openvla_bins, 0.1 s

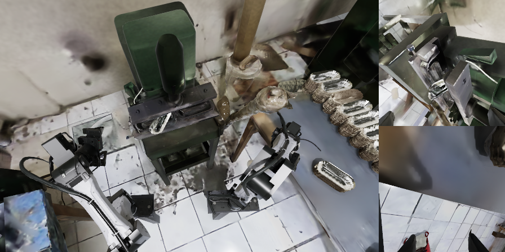R 438 182 935, 48 63 61, 65 21 -73, 49. L -316 54 768, 9 -36 93, 3 -93 -36, 92. Camera 984, -2 -47 -88

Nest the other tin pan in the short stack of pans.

108 122 135 125 109 105 139 128 128 128 128 128 128 255
